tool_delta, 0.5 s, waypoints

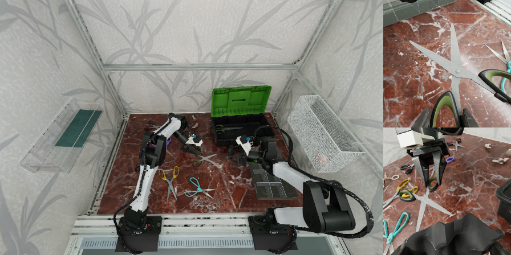R 198 728 419, -83 37 41, 51 23 83, 73. L 24 785 457, 69 55 -46, -55 -1 -84, 30. Camera 879, -1 77 63, 100 1 0

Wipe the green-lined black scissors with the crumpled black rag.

R518496540511497493460 L497500501499499499470
